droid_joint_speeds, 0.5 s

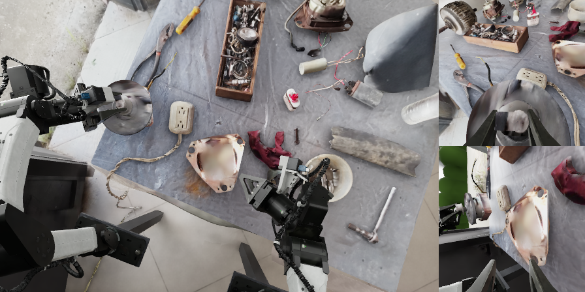R joints 8 76 36 -10 -46 36, 285 -66 133, 34 78 -53, 2 -57 -82, 38. L joints 34 96 67 -49 58 85, 351 295 169, 57 -64 -51, -79 -59 -14, 34. Camera 248 -1 870, 12 4 -99, 35 -94 0

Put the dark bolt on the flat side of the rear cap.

[-0.03, 0.98, 1.50, -0.91, 0.89, -0.91, 0.49, 0.00, 0.00, 0.00, 0.01, 0.00, -0.01, 1.00]
